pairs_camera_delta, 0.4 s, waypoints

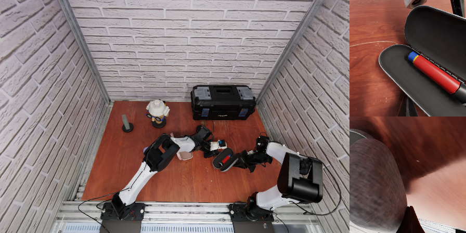R 335 270 879, -58 47 67, 52 84 -14, 0. L 262 224 961, 80 43 42, -9 78 -62, 0. Camera 900, 2 -62 -78

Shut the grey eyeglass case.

R: position x=-20 y=-36 z=+14 rotation rx=+0.5 ry=+0.6 rz=+1.1 | L: position x=+0 y=-2 z=-1 rotation rx=+0.3 ry=+1.0 rz=+0.6
